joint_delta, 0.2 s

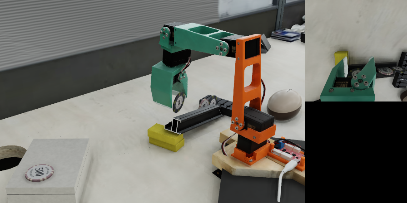R joints 37 -1 -5 82 -64, 144 -107 76, 8 -9 -99, -34 -94 5, 37. Camera 20 499 352, 22 -88 -42, -97 -24 -1

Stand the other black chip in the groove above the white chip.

R520516476521510463
